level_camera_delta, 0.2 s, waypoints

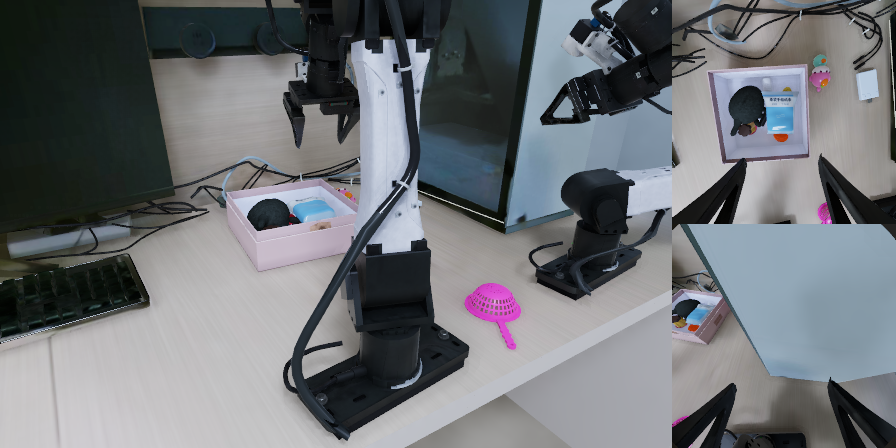R 370 147 771, -47 55 69, 82 -3 58, 92. L -27 189 782, -10 95 31, 93 -2 36, 70. Camera 377, 0 41 91, 100 0 0

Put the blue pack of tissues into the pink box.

R500500500 L495483501504499503501
